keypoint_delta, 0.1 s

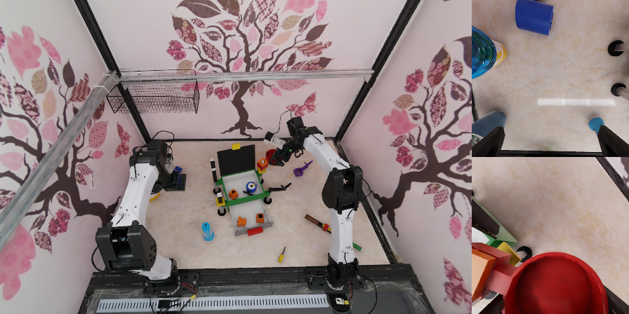R 182 739 620, -46 85 25, 49 2 87, 86. L -267 693 419, -2 98 20, 100 1 3, 94. Camera 888, -1 77 64, 100 1 0

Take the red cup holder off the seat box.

R499476498520500540480496469 L500500500500500500500500500
